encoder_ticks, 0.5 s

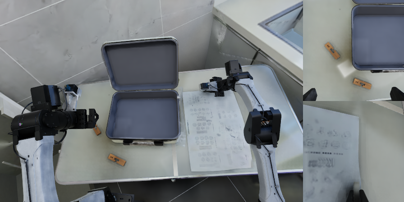R joints 7 156 141 -52 -39 -89, 578 -134 30, 23 67 -71, 92 10 38, 9. L joints 14 77 98 -83 7 11, 275 358 309, 48 1 -88, 3 -100 1, 95. Camera 18 -3 874, 50 17 -85, 9 -99 -14
2125,3825,3647,1462,1601,1031,9,2207,2918,3163,1099,2123,2168,95

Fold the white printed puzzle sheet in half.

2125,3822,3641,1474,1593,1033,0,2207,2918,3163,1099,2123,2168,95
